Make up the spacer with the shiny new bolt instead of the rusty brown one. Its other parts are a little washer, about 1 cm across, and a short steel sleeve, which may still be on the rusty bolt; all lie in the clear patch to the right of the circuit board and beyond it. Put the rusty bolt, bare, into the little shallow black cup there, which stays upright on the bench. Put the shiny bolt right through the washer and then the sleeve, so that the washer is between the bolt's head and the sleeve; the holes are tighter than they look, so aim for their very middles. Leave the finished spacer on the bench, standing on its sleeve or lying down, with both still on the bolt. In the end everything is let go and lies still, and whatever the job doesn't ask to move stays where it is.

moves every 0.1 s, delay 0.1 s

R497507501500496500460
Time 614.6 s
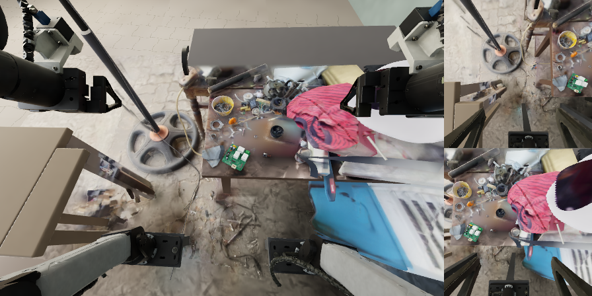C564 R568563302503587550600499496093 L431564311502587549600501494093

R494513502500492500460
R487529503500482501460
R480537504502473501467
R474545506504465501476
R471546510506461502492
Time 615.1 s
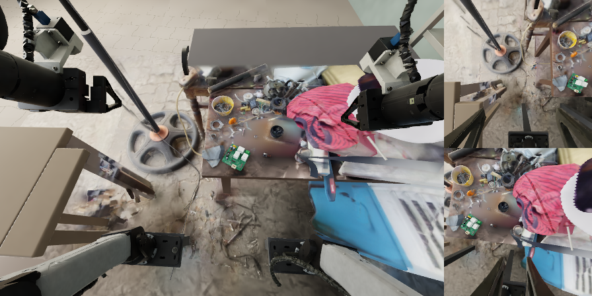C564 R565575302495589545599500512026 L431564311502587549600501494093

R470547513507458502500
R469547514508456502500
R468547515508456503500
R468550515507456503500
R466551514507456504500
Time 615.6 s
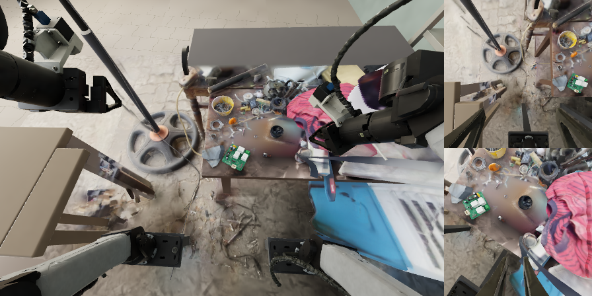C564 R556597304473589538583502555022 L431564311502587549600501494093

R465551512507456505500
R466549510507457505500
R467548509506458505500
R470541506506462505500
R473535504505467505500
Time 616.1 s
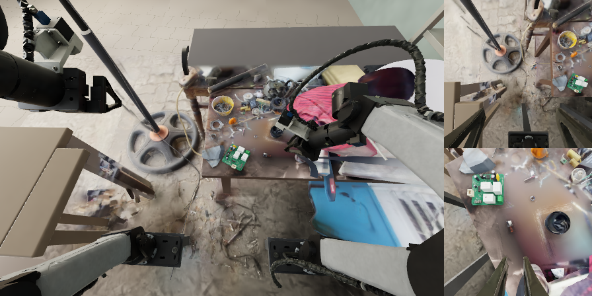C564 R546619309455587521546503589022 L431564311502587549600501494093

R479523500504476505500
R483514498502483505500
R486507496501488505500
R487505495499490505500
R488503495498493505500
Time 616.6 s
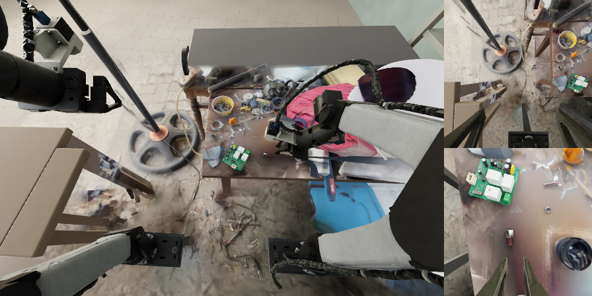C564 R542628311451586513523498597022 L431564311502587549600501494093

R489501494498495505500
R490498495498497505500
R491497496498497505500
R491497495498498505500
R491497495497498505500
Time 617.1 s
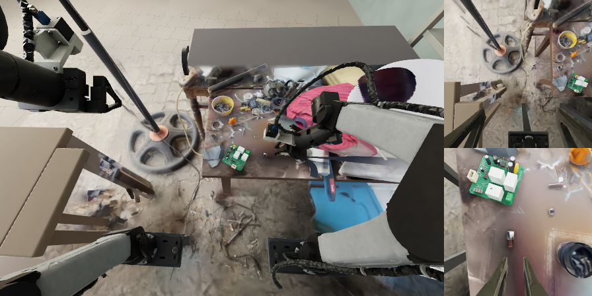C564 R541630311450586512520498598022 L431564311502587549600501494093

R492498495497498504500
R494499495497499503500
R497500495498499502500
R499500497
R500500498
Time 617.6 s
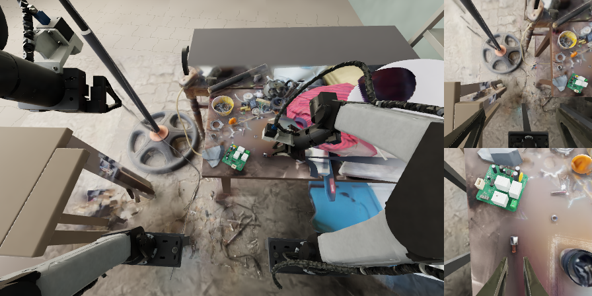C564 R539629310447584510518500598022 L431564311502587549600501494093

hold
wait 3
R500507500
R500512500500501499500
R500512500
R499514499
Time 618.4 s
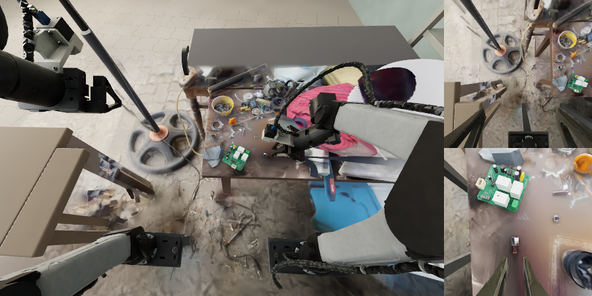C564 R539630310446584509518501598022 L431564311502587549600501494093

R499514499
R499515499500501498500
R499514499
R499513499
R500514499500502497500
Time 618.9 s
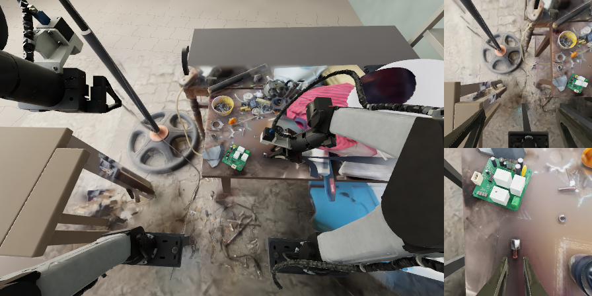C564 R538633310446584509517500599022 L431564311502587549600501494093

R500514499499502497500
R501511499499502497500
R502509500499502497500
R503507499499502497500
R503506498499502497500
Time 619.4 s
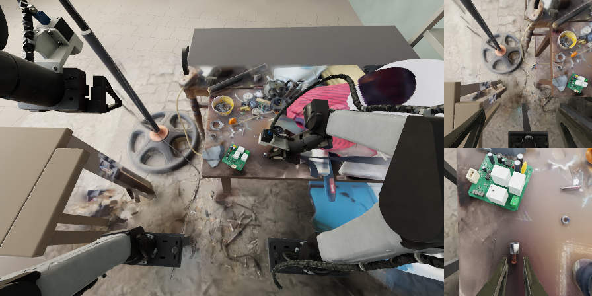C564 R537635310446584509517500599022 L431564311502587549600501494093

R503506497499502497500
R503506497499502497500
R502505498499502498500
R502502500
hold
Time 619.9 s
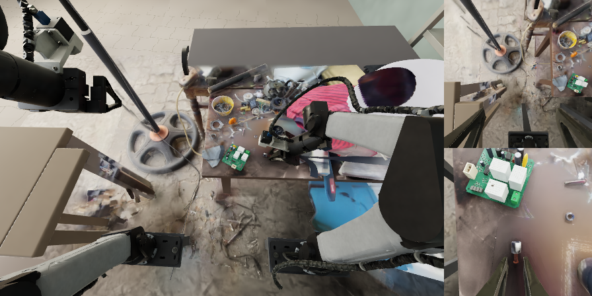C564 R538637309448585509518501598022 L431564311502587549600501494093

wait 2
R501501501
R501502500
R501502500
hold
R501502499
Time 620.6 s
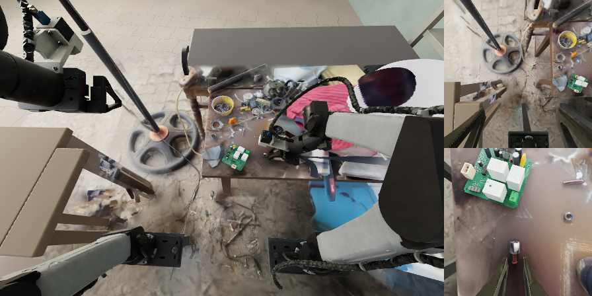C564 R538637310448585510519500598022 L431564311502587549600501494093

R501502499
R500502499
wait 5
R501502499
hold
R501502499
R501502499500499499495
R501502499500500499495
R501502499500500499494
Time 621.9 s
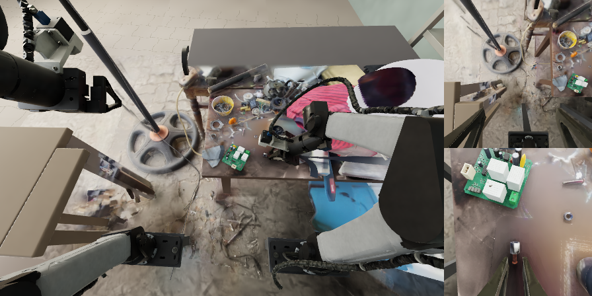C564 R538637310448585510519500598020 L431564311502587549600501494093

R501502500500500499494
R501502500500499499494
R502502500500499498495
R502502500500499498495
R502501501500499499495
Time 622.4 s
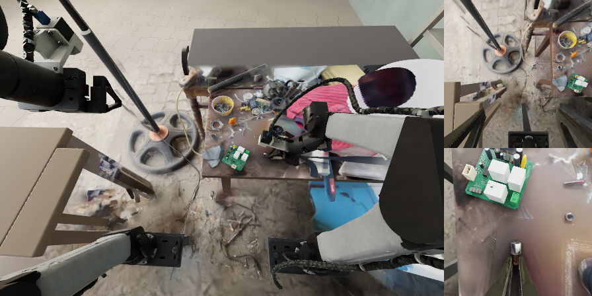C564 R537637309447584510519501598010 L431564311502587549600501494093

R501501501500499499495
R501501501500499499495
R502501501500500499495
R501501502
R501501501
R502501501500500499507
R501501501
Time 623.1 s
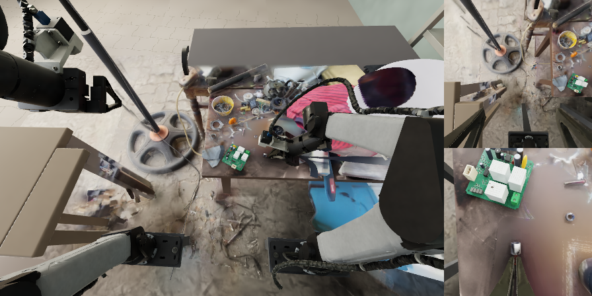C564 R537637309447584510519501598005 L431564311502587549600501494093

R501501501
R501501501
R501501501
R501501501
R501501501
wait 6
R500499500500500498500
R499497500500501497500
R499496499499502495500
R498495498498504494500
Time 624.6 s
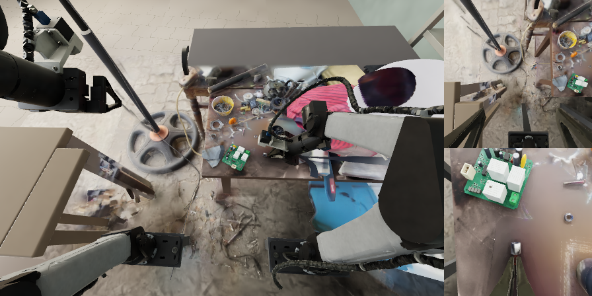C564 R537637310449585510519500598005 L431564311502587549600501494093

R498495498498505492500
R498494497498506492500
R497494497497507491500
R496494497497508491500
R496493496496509490500
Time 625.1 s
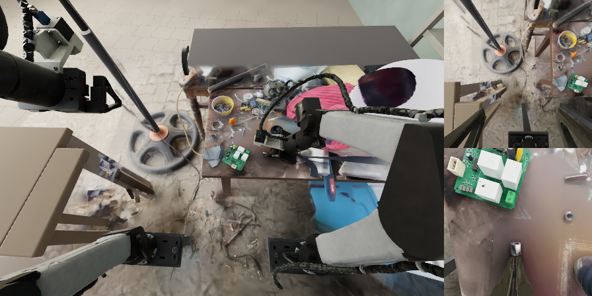C564 R537637310460591510523499597005 L431564311502587549600501494093

R496493496495510490500
R496493495495511490500
R496493494494511490500
R496493493493511489500
R496493492492512489500
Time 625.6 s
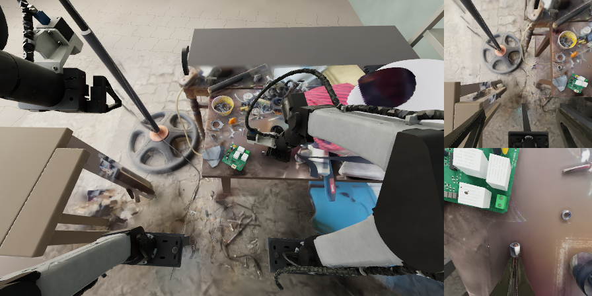C564 R536636311478597510531497595005 L431564311502587549600501494093

R496493492492512489500
R496494492491513489500
R496494492491513489500
R495494491490513489500
R495494491490513490500
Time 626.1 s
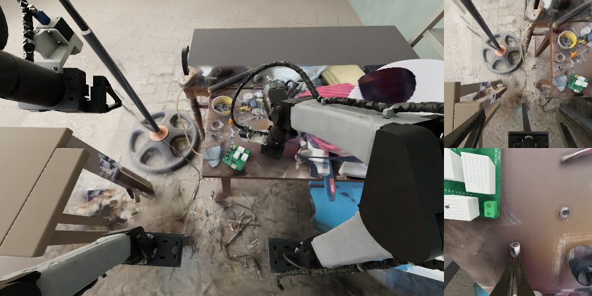C564 R535635312498600506540496591005 L431564311502587549600501494093

R495495490489513490500
R496495489489513490500
R496496489488513490500
R496496488488513491500
R496496488488513491500
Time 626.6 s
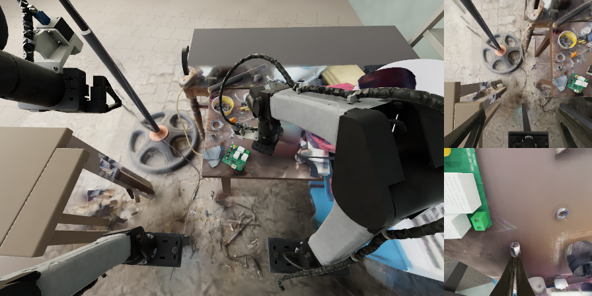C564 R534634313516599496550495586005 L431564311502587549600501494093

R496497487488512492500
R496497487488512492500
R496497487488512492500
R496498487488511493500
R496498487488511494500
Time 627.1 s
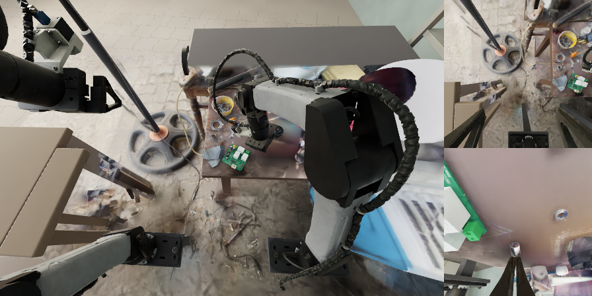C564 R533634313529594485558495581005 L431564311502587549600501494093

R496498487489510495500
R496499487489510496500
R496499487490509496500
R496499487491508497500
R497499487491508498500
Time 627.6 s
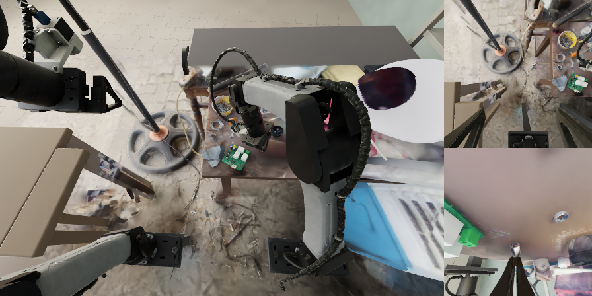C564 R532633314537590475563495577005 L431564311502587549600501494093

R497500487493507500500
R497500486493506501500
R497500487494505502500
R497500487494504502500
R497500487494504502500
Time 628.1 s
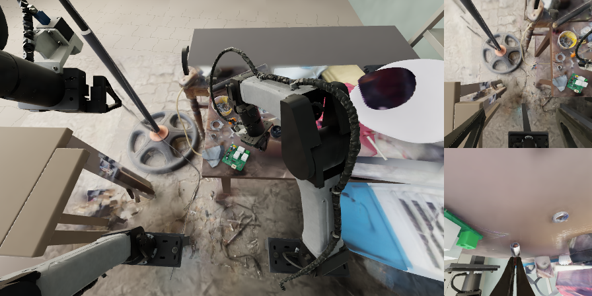C564 R532633314538588473566495575005 L431564311502587549600501494093

R497500488494503502500
R497500489495503502500
R497500492496502503500
R498500495498501502500
R498500497
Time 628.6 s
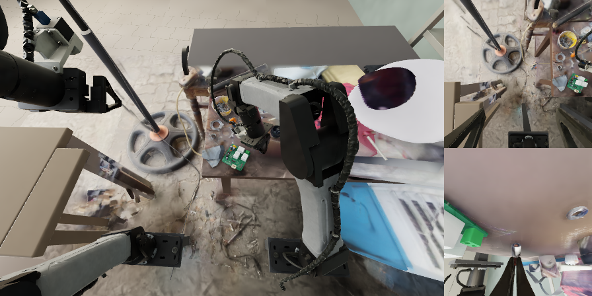C564 R532633311537587468568498574005 L431564311502587549600501494093

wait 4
R499499502
R498498503
R497497504
R497496504500500500500
R496495506
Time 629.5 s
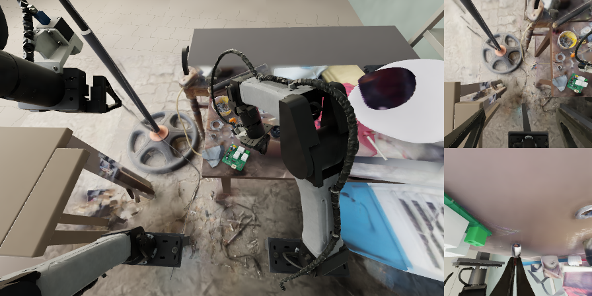C564 R532633310536587466568500573005 L431564311502587549600501494093

R496495507
R497495507
R498495507
R498495507
R499495507
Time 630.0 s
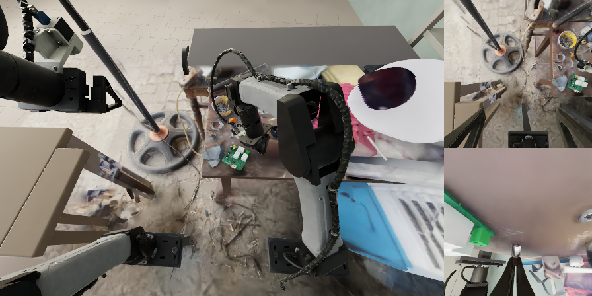C564 R531633310536586465569502573005 L431564311502587549600501494093

R500495505
R501495503
R501496501
R501497501
R502497500
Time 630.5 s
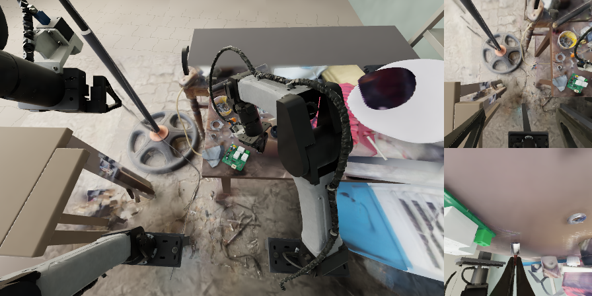C564 R530633312535587466568501573005 L431564311502587549600501494093

R502498500
R502498501
R501498501
hold
hold
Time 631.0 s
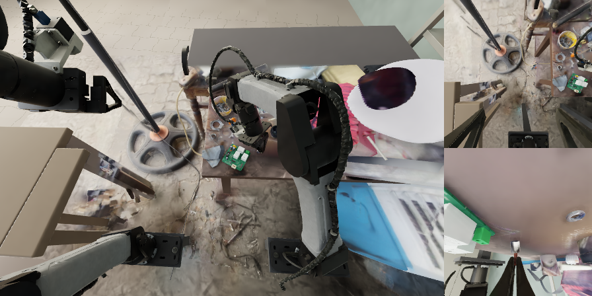C564 R530632312536587466568500573005 L431564311502587549600501494093

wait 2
R499494502501500501500
R498489505502500502500
R497484506502500502500
R498481505502500502500
R500477504502501502500
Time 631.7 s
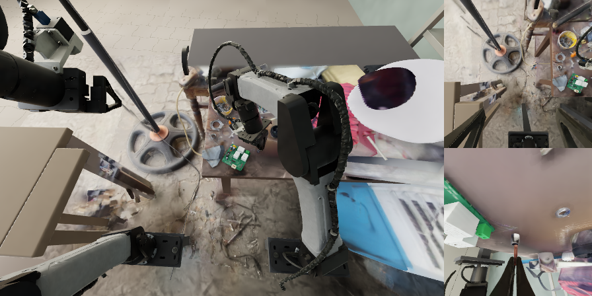C564 R530630314536588468568499573005 L431564311502587549600501494093

R503473502502502503500
R511475506506508507500
R519477508508513511500
R526480512512517515500
R525487518516519517500
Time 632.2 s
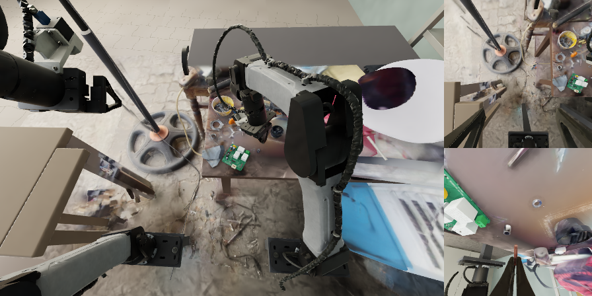C564 R532624317529592472573498568005 L431564311502587549600501494093

R519495523520519517500
R513499528523518517500
R511499532525518516500
R511497535527519515500
R511500538529519514500
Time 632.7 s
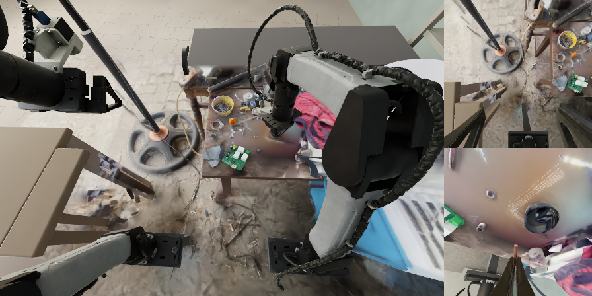C564 R544622322509598485588499548005 L431564311502587549600501494093

R512503539530519513500
R506508534524513510500
R500511530519507507500
R496506526514503506500
R495501520511502505500
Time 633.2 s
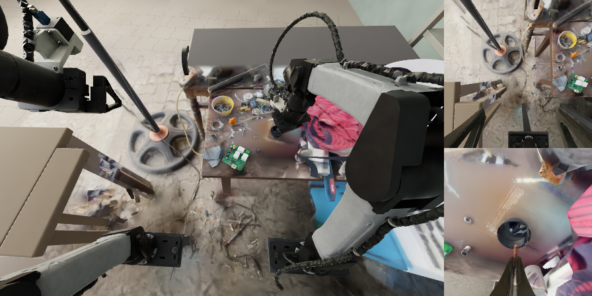C564 R549627328500600504595499531005 L431564311502587549600501494093

R496497516509501504500
R496497513508501504500
R497497511507501503500
R497497509506501503500
R498496508506500503500
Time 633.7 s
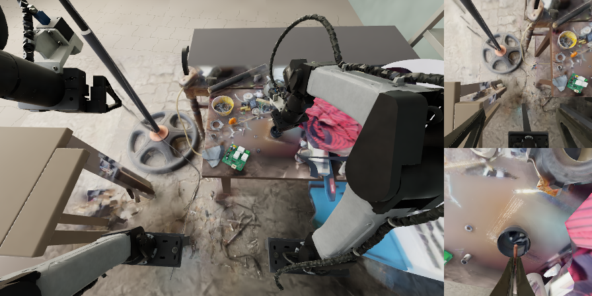C564 R548628330498600508595499530005 L431564311502587549600501494093

R499495507505500502500
R499495505503500501500
R500496503
R500498501
hold
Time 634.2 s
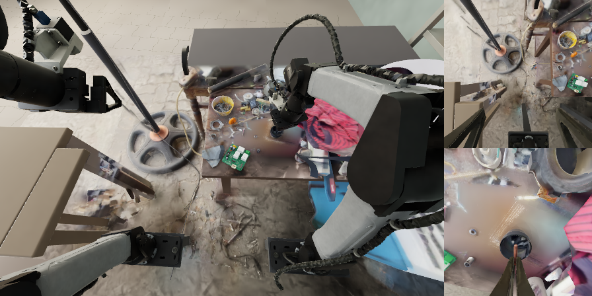C564 R547627332496599512595500530005 L431564311502587549600501494093

hold
hold
hold
hold
R501499501
R500499501
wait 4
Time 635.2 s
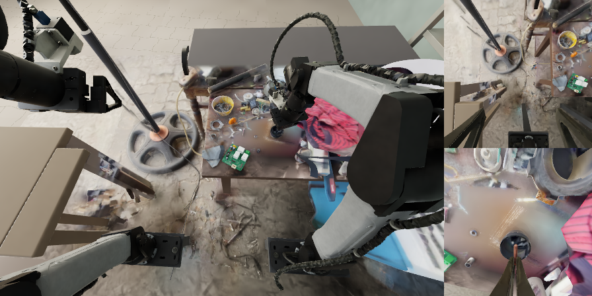C564 R547626332496599513595500530005 L431564311502587549600501494093

hold
R500504499
R500507499
R499510499
R499511497
R500514496
R501516495
R500515496
R500513497
R500511497
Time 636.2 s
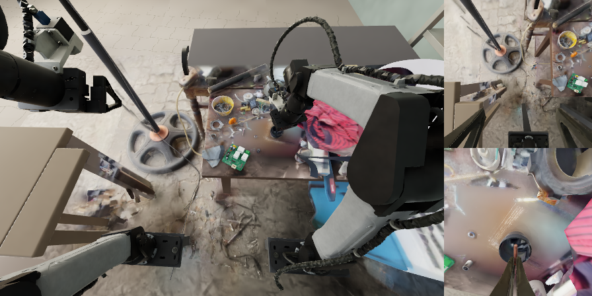C564 R547628332496599514596500529005 L431564311502587549600501494093

R501511496
R501511495
R500511495498500500514
R501510495498500500509
R500507498499500500505
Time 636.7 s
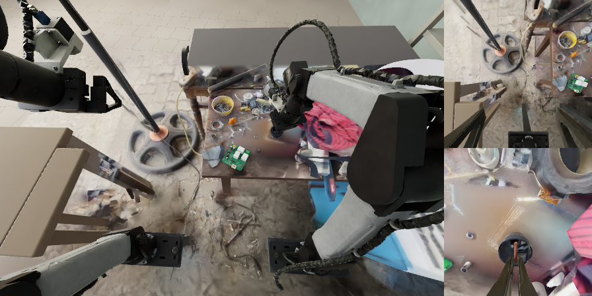C564 R547629332496599513596500529013 L431564311502587549600501494093

R500504500
R500503500
R500503499
R500503498
R500503499
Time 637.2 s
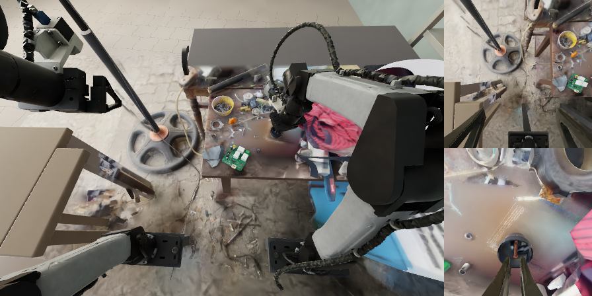C564 R547630332496599514596500529015 L431564311502587549600501494093

R500502499
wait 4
R493490501501500500507
R486479503502500500507
R472479504503500500505
R460480505504500500500
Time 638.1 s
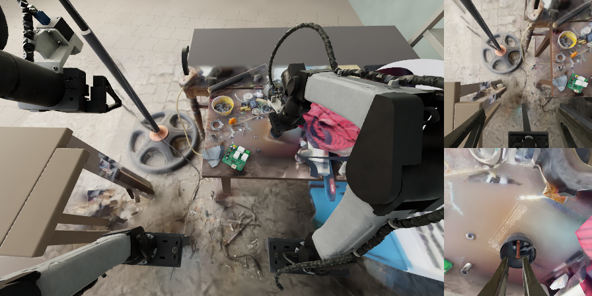C564 R545630332496599513596500529021 L431564311502587549600501494093

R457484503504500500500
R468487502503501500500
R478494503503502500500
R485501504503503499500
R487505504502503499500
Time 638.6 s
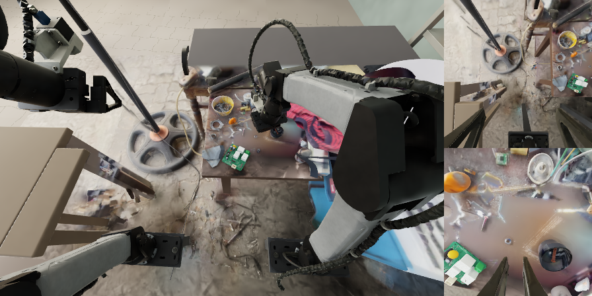C564 R531628331495599514595500531021 L431564311502587549600501494093

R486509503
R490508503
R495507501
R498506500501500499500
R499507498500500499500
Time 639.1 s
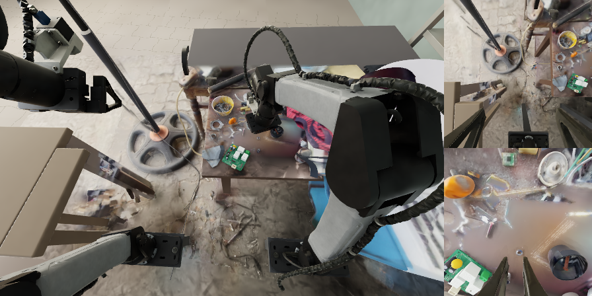C564 R528631331495599514596500529021 L431564311502587549600501494093

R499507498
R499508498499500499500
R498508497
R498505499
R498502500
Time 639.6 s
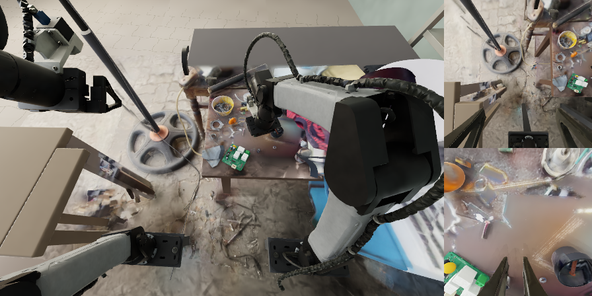C564 R528634330496599512596500529021 L431564311502587549600501494093

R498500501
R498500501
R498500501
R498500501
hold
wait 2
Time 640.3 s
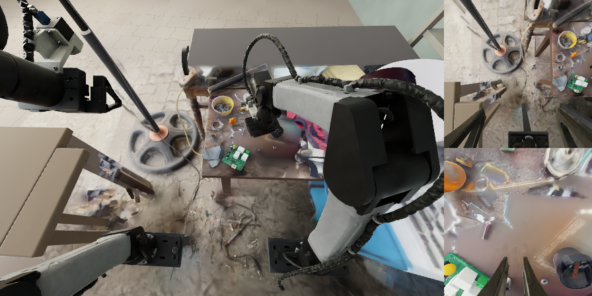C564 R527634330496599513596500529021 L431564311502587549600501494093

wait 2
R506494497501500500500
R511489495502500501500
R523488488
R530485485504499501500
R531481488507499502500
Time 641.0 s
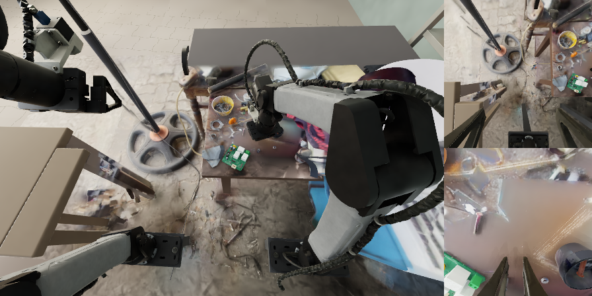C564 R531636326498599510596500529021 L431564311502587549600501494093

R526482491507498502500
R519485494507497502500
R515488495505496502500
R512488496505497502500
R508487499505497502500
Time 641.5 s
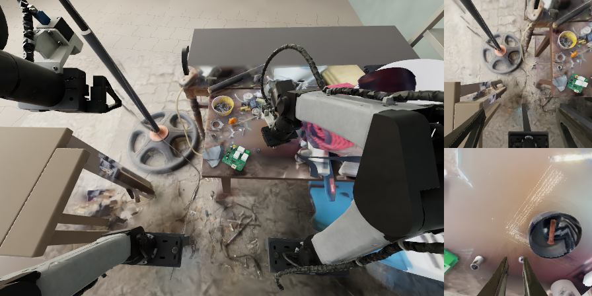C564 R541635320498599512596499527021 L431564311502587549600501494093

R504489499504497502500
R503491499503497502500
R503493498502498502500
R504494497
R504495496502498502500
